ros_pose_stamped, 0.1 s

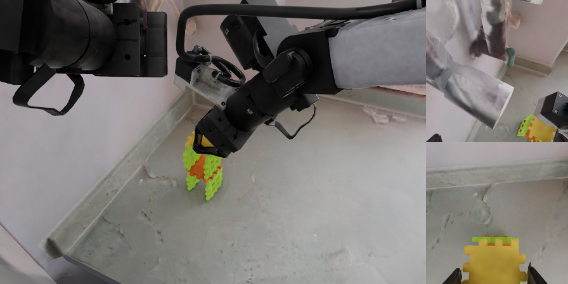R 300 69 146, 29 56 -78, 88 -48 -1, 54. L 274 170 314, 84 -1 -55, -2 -100 -1, 92. Camera -67 40 494, 71 4 -70, 4 -100 -2
right_pose: {position: {x: 0.2997, y: 0.0690, z: 0.1463}, orientation: {x: -0.813, y: -0.478, z: -0.283, w: 0.176}}
right_gripper: {position: 0.0542}
left_pose: {position: {x: 0.2744, y: 0.1703, z: 0.3144}, orientation: {x: -0.880, y: 0.013, z: -0.476, w: 0.000}}
left_gripper: {position: 0.0918}

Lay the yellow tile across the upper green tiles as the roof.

right_pose: {position: {x: 0.3046, y: 0.0728, z: 0.1433}, orientation: {x: -0.815, y: -0.473, z: -0.290, w: 0.170}}
right_gripper: {position: 0.0490}
left_pose: {position: {x: 0.2744, y: 0.1702, z: 0.3145}, orientation: {x: -0.879, y: 0.013, z: -0.476, w: 0.000}}
